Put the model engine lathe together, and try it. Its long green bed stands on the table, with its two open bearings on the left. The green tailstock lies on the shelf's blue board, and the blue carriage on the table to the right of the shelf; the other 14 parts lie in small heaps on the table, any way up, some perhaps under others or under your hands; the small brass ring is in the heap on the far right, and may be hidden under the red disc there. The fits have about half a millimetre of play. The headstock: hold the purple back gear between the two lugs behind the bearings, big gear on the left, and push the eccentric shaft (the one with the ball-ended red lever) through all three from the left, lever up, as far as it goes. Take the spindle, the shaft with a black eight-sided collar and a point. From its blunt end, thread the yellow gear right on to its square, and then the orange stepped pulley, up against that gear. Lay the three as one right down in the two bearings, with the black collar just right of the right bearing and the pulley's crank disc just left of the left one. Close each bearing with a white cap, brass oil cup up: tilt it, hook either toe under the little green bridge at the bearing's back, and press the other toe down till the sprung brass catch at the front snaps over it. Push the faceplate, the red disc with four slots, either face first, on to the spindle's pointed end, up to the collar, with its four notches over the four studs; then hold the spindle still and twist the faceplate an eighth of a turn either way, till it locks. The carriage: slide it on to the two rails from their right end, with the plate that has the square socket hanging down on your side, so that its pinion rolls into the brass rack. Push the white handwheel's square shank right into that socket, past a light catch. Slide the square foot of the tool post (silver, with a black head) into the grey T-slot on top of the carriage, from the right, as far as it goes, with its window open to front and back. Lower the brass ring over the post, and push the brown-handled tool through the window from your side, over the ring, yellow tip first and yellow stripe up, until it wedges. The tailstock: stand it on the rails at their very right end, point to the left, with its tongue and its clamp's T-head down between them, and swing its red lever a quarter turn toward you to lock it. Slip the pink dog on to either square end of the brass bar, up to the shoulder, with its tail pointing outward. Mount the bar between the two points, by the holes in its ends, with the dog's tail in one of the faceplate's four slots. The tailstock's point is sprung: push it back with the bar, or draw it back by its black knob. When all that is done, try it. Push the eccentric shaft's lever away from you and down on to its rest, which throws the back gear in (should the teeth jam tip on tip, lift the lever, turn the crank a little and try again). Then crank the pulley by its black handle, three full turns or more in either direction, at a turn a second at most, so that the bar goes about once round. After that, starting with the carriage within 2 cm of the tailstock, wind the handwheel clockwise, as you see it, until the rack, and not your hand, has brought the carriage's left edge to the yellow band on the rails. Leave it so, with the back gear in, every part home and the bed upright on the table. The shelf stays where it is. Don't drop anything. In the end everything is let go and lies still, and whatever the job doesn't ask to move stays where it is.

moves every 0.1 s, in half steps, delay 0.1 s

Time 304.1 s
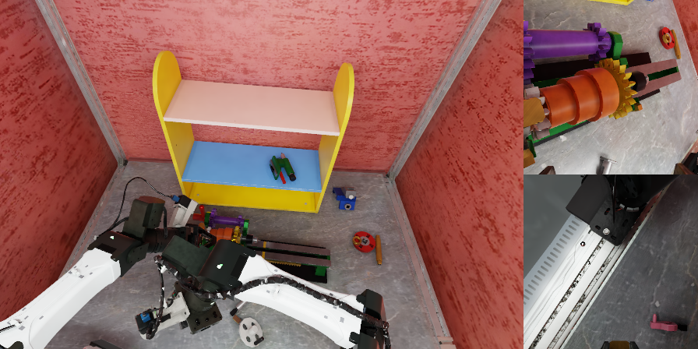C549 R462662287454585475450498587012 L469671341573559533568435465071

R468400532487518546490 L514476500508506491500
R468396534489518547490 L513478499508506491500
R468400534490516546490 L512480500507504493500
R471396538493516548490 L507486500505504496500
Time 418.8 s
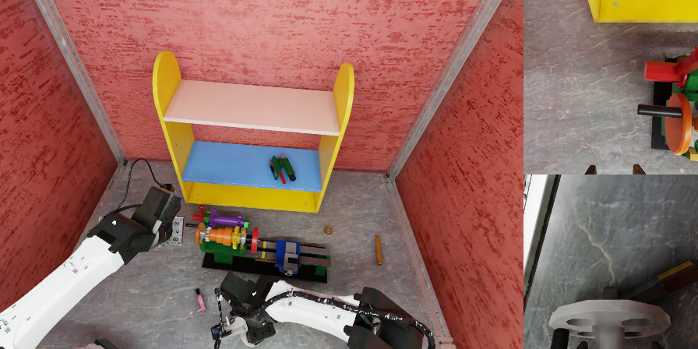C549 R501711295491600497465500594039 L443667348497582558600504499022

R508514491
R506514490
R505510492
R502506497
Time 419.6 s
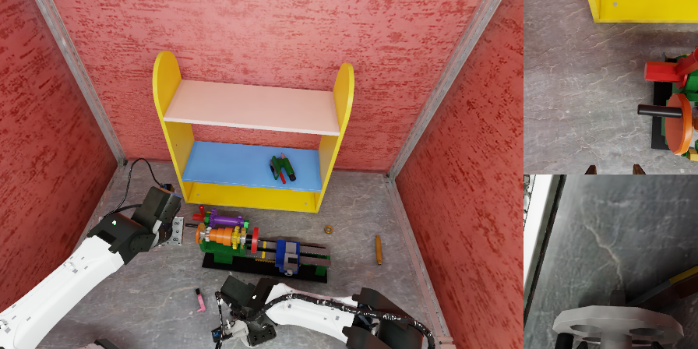C549 R501713294492600496464501593017 L442667348497582558600504499022

R503500499500500500483
R503500499500500500484
R503500499500500500484
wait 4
R517492492497500493490
R531484484493500486490
R522462495497506491490
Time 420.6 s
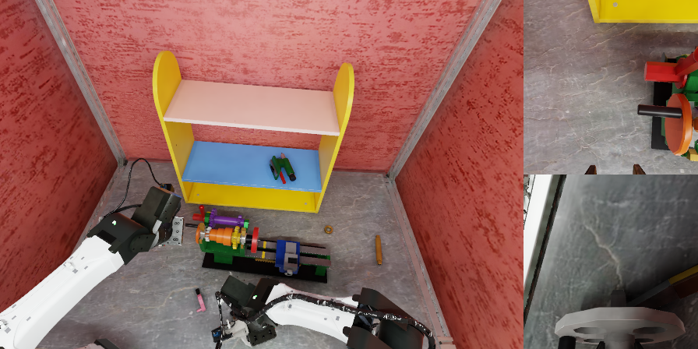C549 R502713294492600496464501593017 L443667348497582558600504499022

R511440505502510494490
R490428520512522503490
R468422534525532513490
R471432534530542517490
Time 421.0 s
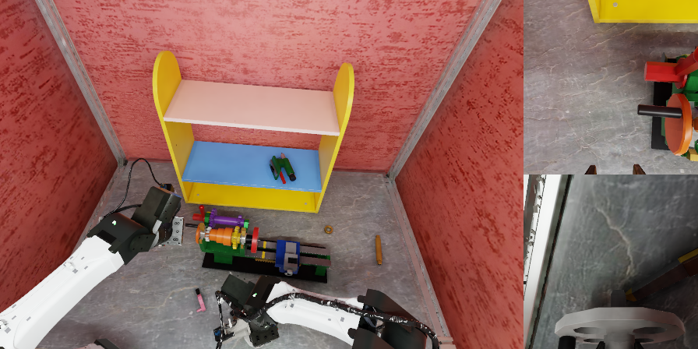C549 R503708294494600498472501596017 L443667348497582558600504499022

R478444524531546515490
R476454523532548516490
R478460524532550516490
R482466529532552516490
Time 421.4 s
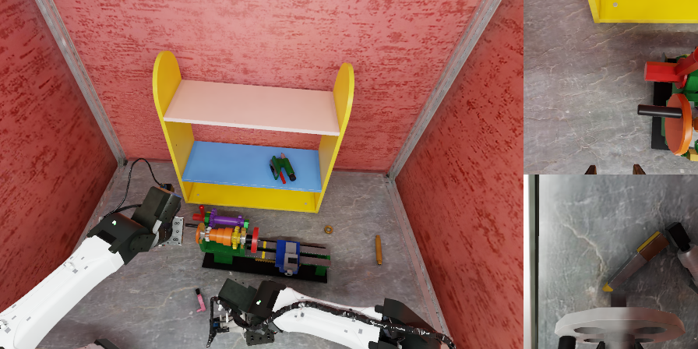C549 R501703295492599511491488599017 L443667348497582558600504499022

R483468534534554517490
R486468541535554520490
R487468546534554522490
R490466548534554524490
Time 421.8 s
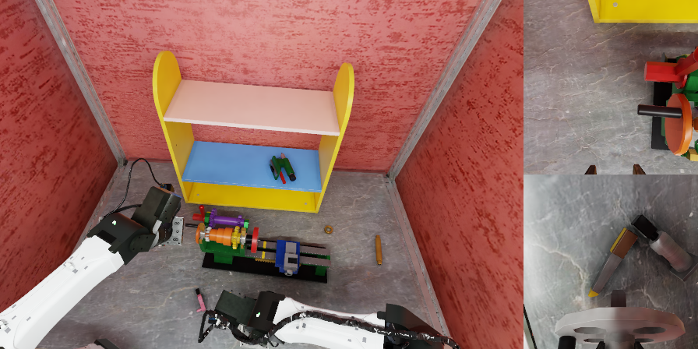C549 R501703297493597523512478597017 L443667348497582558600504499022

R491466551534554524490
R495466552536554525490
R497466553536554525490
R503466552536554525490
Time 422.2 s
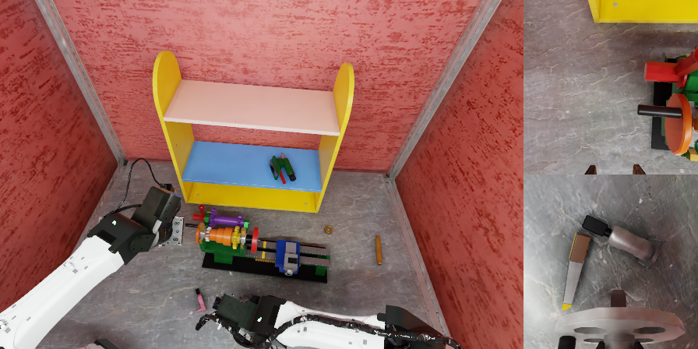C549 R503703302496593537539467586018 L443667348497582558600504499022

R505466551538554527490
R508466550539552528490
R511466550539552528490
R513464551540552530490
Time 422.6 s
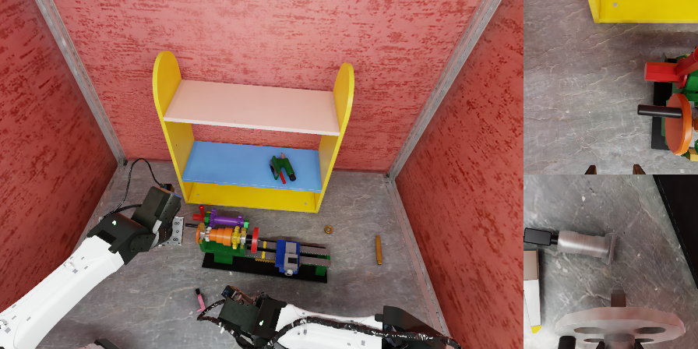C549 R507704306501587549559460570018 L443667348497582558600504499022

R514464552542552531490
R519464548543552533490
R522464547543552533490
R525464542544552535490
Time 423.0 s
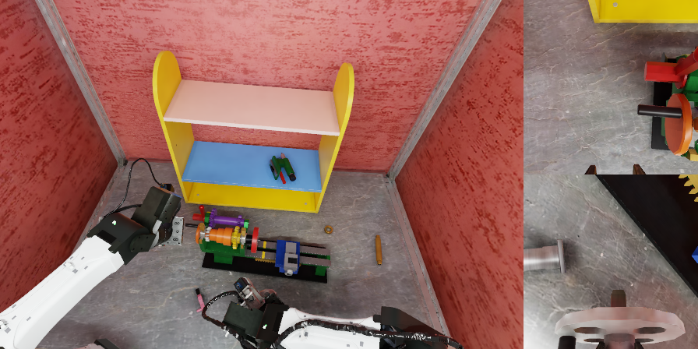C549 R512705310507581559576458549018 L443667348497582558600504499022

R527464536543550537490
R532466532543548540490
R532464528545546541490
R530466527547544542490
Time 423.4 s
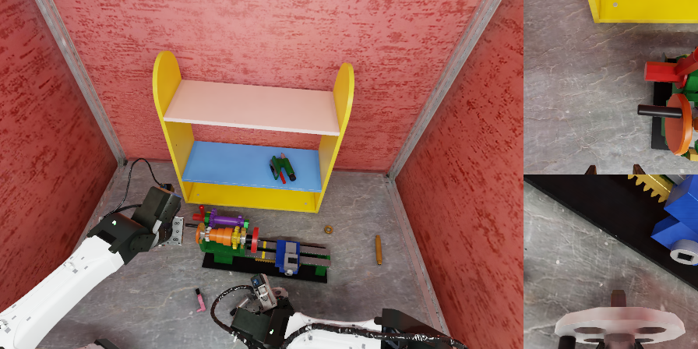C549 R519706312512573567589462526018 L443667348497582558600504499022

R525464528550544541490
R519468534554542537490
R512470536559540533490
R495484537552526519490
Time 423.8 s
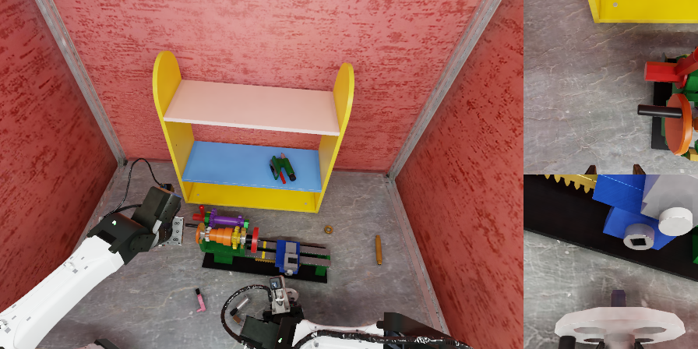C549 R524706313516563576596473502018 L443667348497582558600504499022

R483496534541514507490
R475496532531504501490
R476486527528502501490
R485478526523502501490
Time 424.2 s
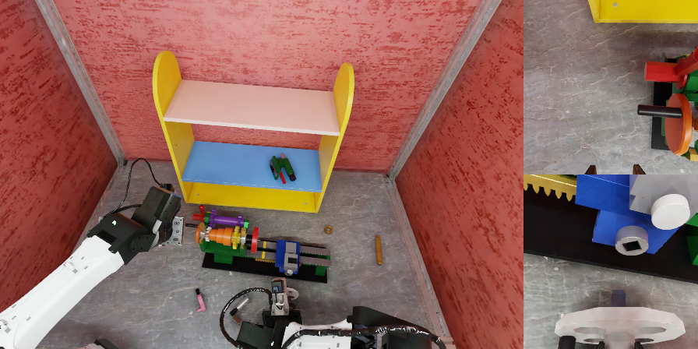C549 R524711316519556580596473496018 L443667348497582558600504499022

R496472528521504501490
R502472530519506500490
R508474529518506497490
R511472531518508497490
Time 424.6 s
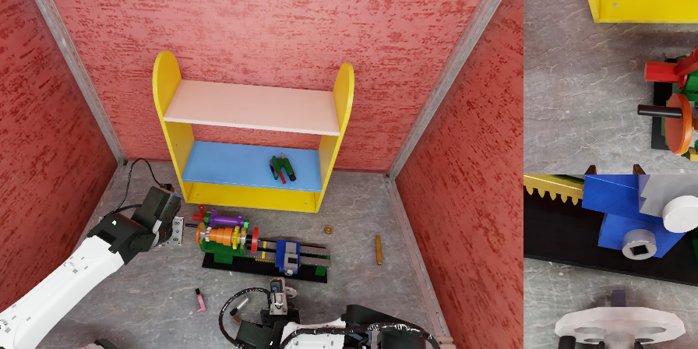C549 R524711317519555581596474495018 L443667348497582558600504499022

R511472531517508496490
R509472530517508496490
R505472525517506496490
R501472520516504498490
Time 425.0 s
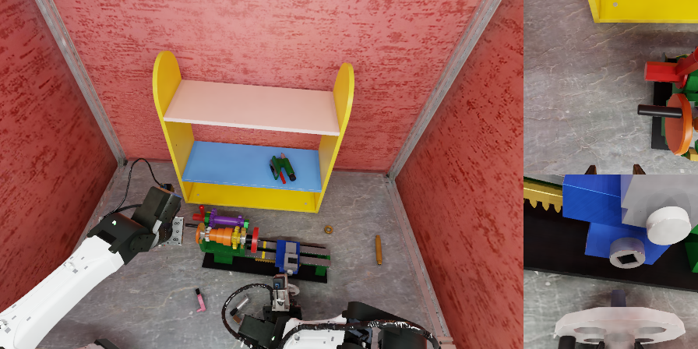C549 R525711319522555581596473492018 L442667348497582558600504499022

R498472518516502498490
R498474518516502498490
R498472518517504499490
R498472518517504499490
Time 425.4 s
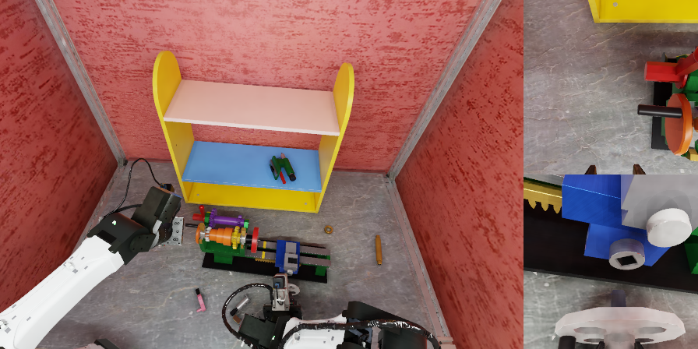C549 R525711319522554581596473492018 L442667348497582558600504499022

R499474516514504500490
R499478513512502500490
R496484509509502501490
R494488506
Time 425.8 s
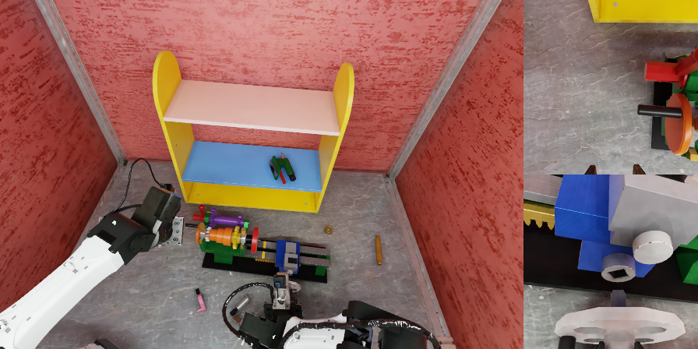C549 R526709321524549584595472490018 L442667348497582558600504499022

R493492503
R492496502
R494498501
hold
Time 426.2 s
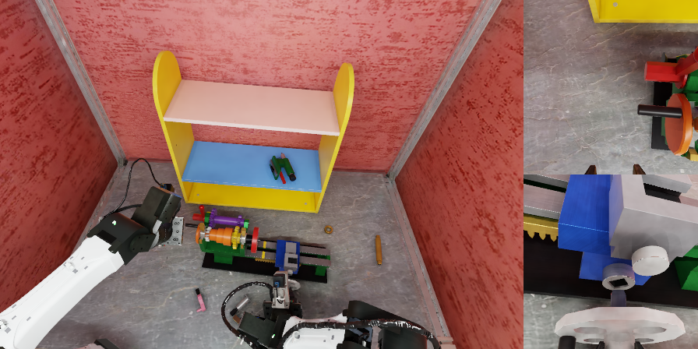C549 R525708321524548585596473489018 L442667348497582558600504499022

hold
hold
R501502498
R504500500499498502490
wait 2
R508504505
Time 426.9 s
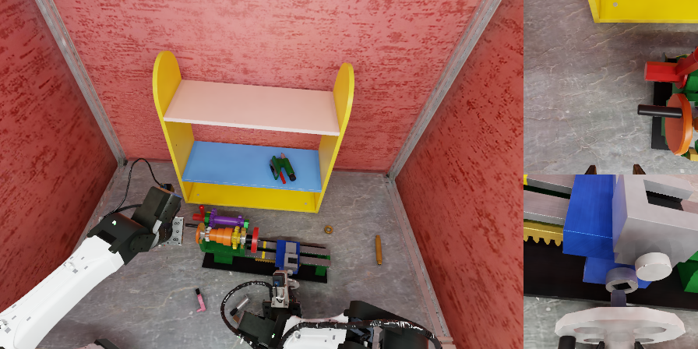C549 R525707322522548585596474489018 L442667348497582558600504499022

R510506511
R510506511
R504506512
R505506515502500501490
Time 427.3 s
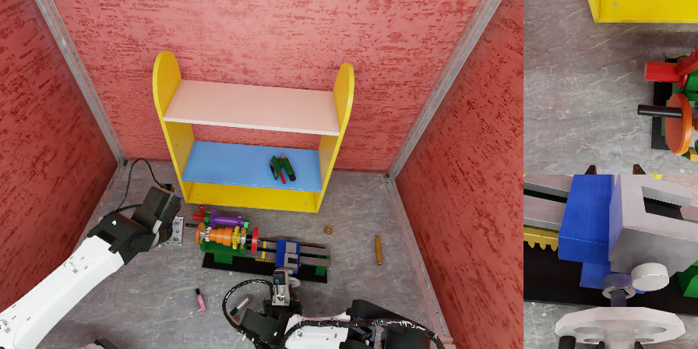C549 R526707323523547585596472490018 L442667348497582558600504499022

R504506519
R504504527503504507490
R503502525503504507490
R501500524503506509490
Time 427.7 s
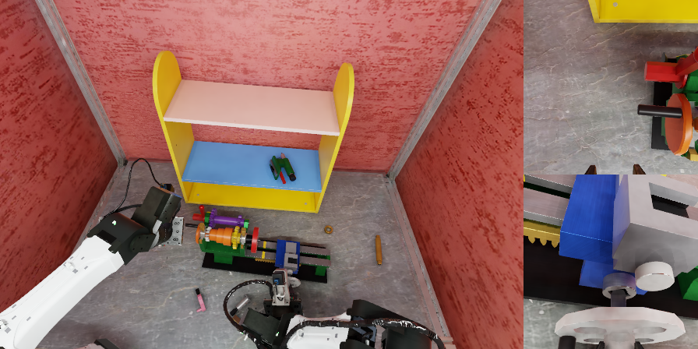C549 R526708324522548585595470492018 L442667348497582558600504499022

R500500519505504508490
R500500519505506510490
R501500517505506510490
R501500517505506510490
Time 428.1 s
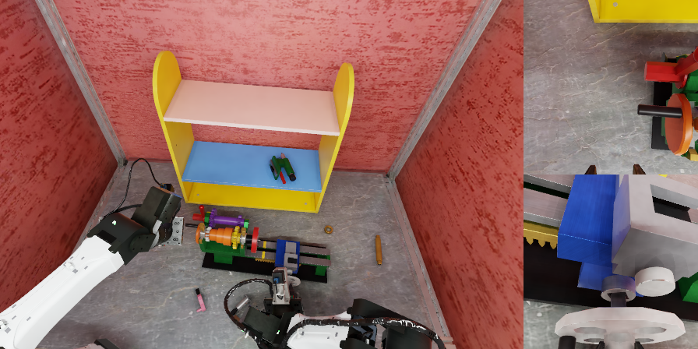C549 R526708324522548585595469492018 L442667348497582558600504499022

R500500519505506510490
R500500519505506510490
R500500519505506510490
R500500519505506510490
R500500519505506510490
R500500519504506512490
R500500519504506512490
R500500512504506512490
R497500505504506512490
R496500500502504511490
R497500498502504511490
R497500498502504508490
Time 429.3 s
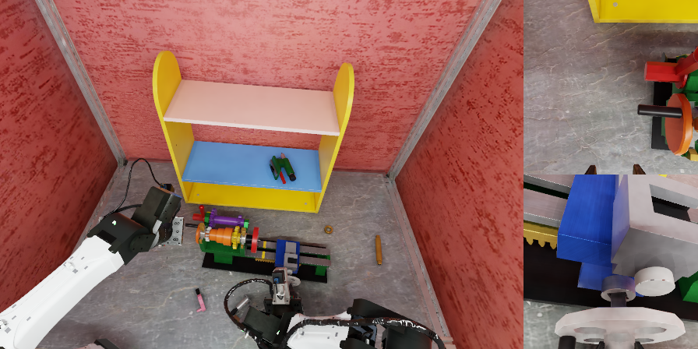C549 R526708324522548585595470492018 L442667348497582558600504499022

R497500498502504508490
R497500498501502506490
hold
hold
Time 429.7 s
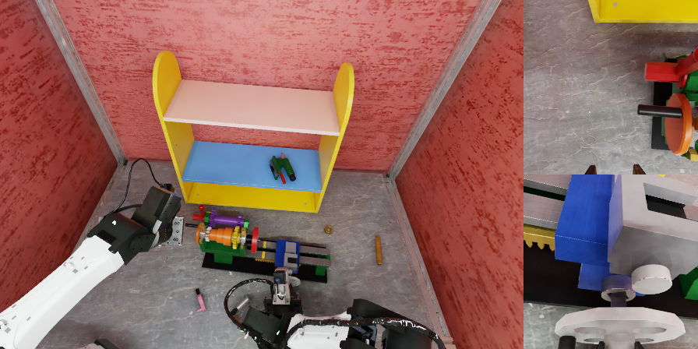C549 R526708324522548585596473490018 L442667348497582558600504499022

R499500502503500502490
R501500506506500502490
R502500508507500500490
R502500511507500500490
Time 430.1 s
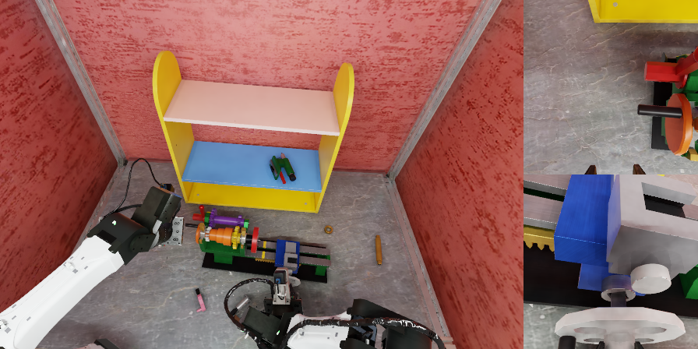C549 R526708324522548585596474490018 L442667348497582558600504499022

R501500513504502500490
R503500514501502498490
R504500512
R505500510
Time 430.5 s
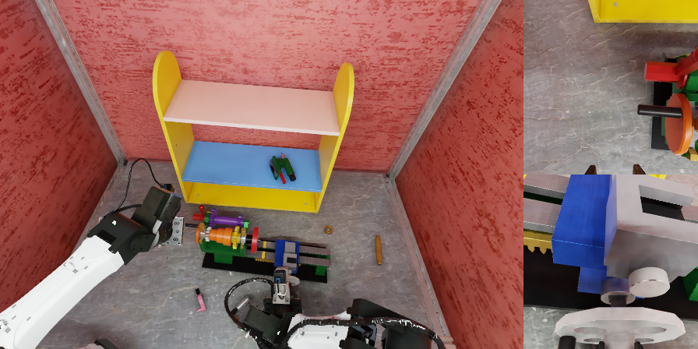C549 R526708325521547585596475490018 L442667348497582558600504499022

R505500508
R505500508
R505500508
R506500506
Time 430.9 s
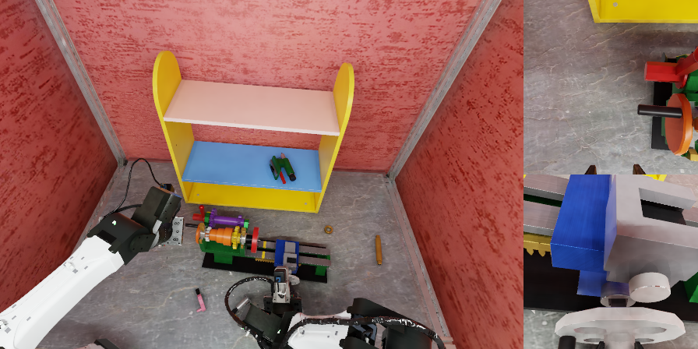C549 R526708325521547585596475490018 L442667348497582558600504499022

R504500505
R503500502
hold
hold
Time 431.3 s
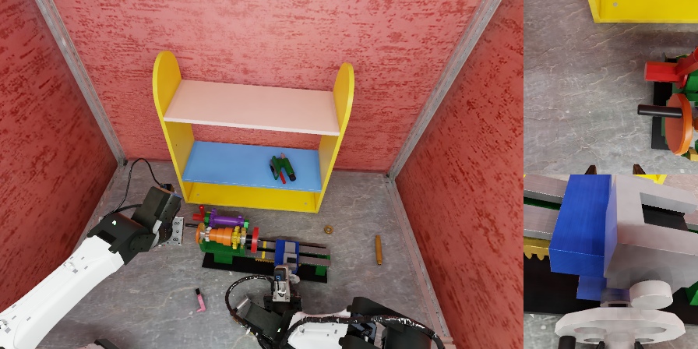C549 R526708326522547585596475490018 L442667348497582558600504499022

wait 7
R503500499
R503500502
hold
hold
hold
hold
hold
R503500507
R503500514503502499490
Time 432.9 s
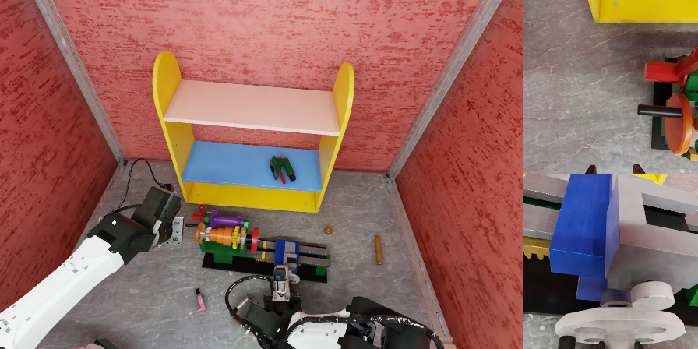C549 R526708326522547585596474490018 L442667348497582558600504499022

R504500517
R504500519
R504500519
R504500519
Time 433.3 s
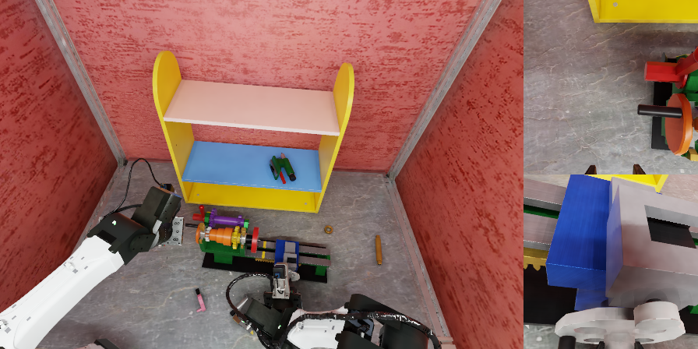C549 R526708328523546586596473489018 L442667348497582558600504499022

R503500514
R502500511
R502500511502502508490
R502500511502504508490
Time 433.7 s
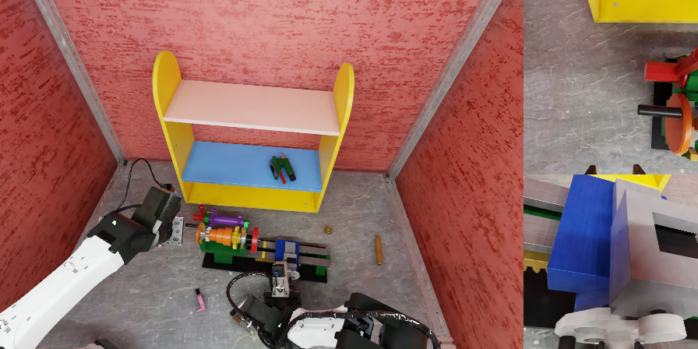C549 R526708329523546586595470490018 L442667348497582558600504499022

R502500511502504508490
R502500511502504508490
R502500511502504508490
R502500511502504508490
R502500511502504508490
R502500511502504508490
R502500511502504508490
R502500511502504508490
R502500511502504508490
R501500506502502504490
R497502501500500500490
R499500502
R499500502500500500523
R499502502500500500523
R497502501500500500520
R489504498497496505500
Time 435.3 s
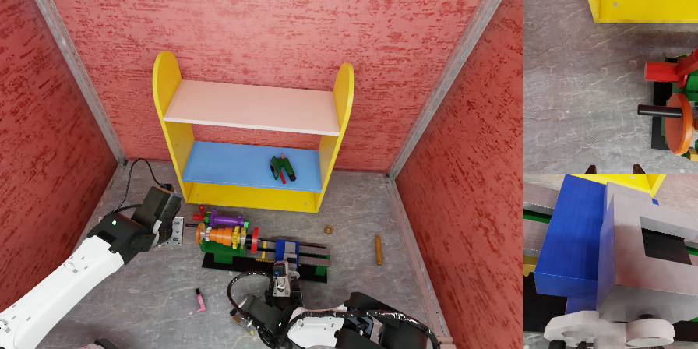C549 R528708329526544586594468489040 L442667348497582558600504499022

R487504499498496506500
R487504499498496506500
R488504500498496506500
R488504500498496506500
R489504498498496506500
R489504498498496506500
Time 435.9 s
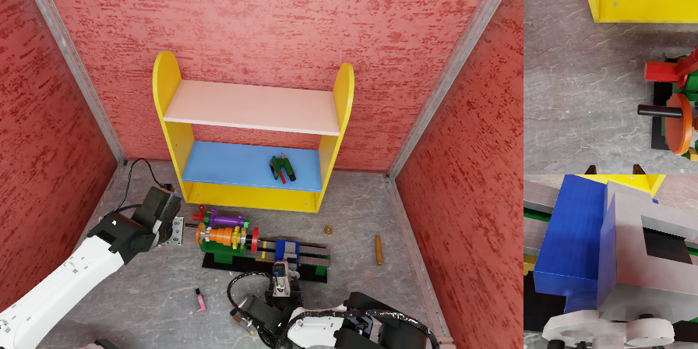C549 R528708329526544586594467489040 L442667348497582558600504499022

R489504498498498506500
R491504499498498506500
R493502500498498506500
R494502501
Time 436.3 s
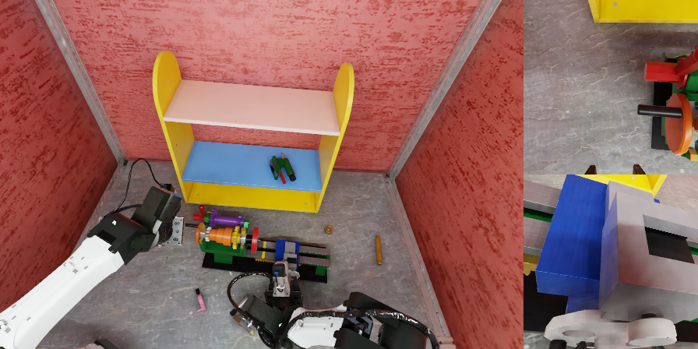C549 R527708329525544586594468489040 L442667348497582558600504499022

R493502500
R493502500
R494502498
R494502498
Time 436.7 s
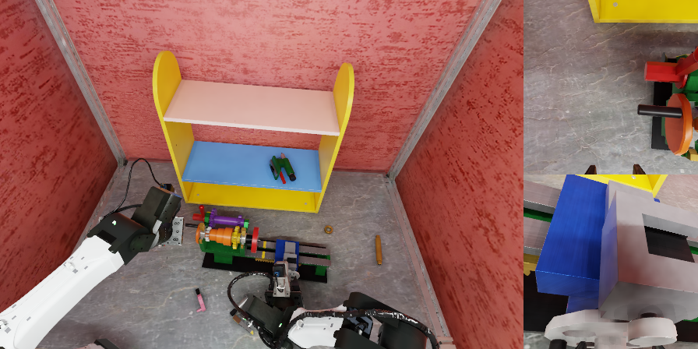C549 R527708329525544586594469489040 L442667348497582558600504499022

R493502500
R494500501
R497500501
R496500500
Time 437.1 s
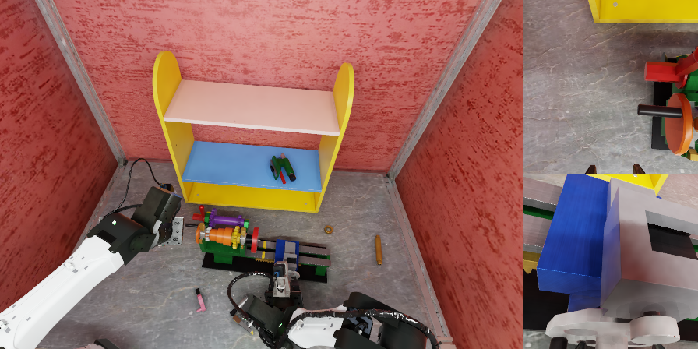C549 R527708329524545586594469490040 L442667348497582558600504499022

R496498500
R496498502
R496496502
R497496501
R497496501
R496496502
R516496489497504491500
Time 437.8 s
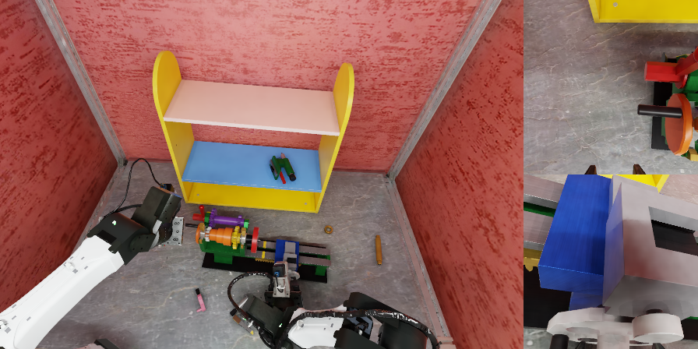C549 R527709329524546586595469490040 L442667348497582558600504499022

R537496476493510481500
R527480462486504481500
R514464449482496479500
R506444442479482482500
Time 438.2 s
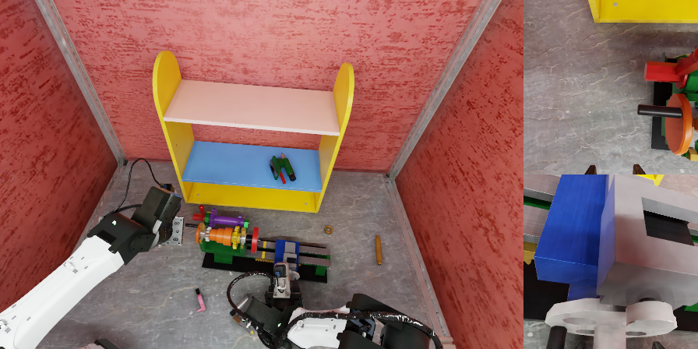C549 R526707326522550584595471492040 L442667348497582558600504499022

R512436441474472481500
R514418471480474487500
R506404499487476494500
R502406544491488496500
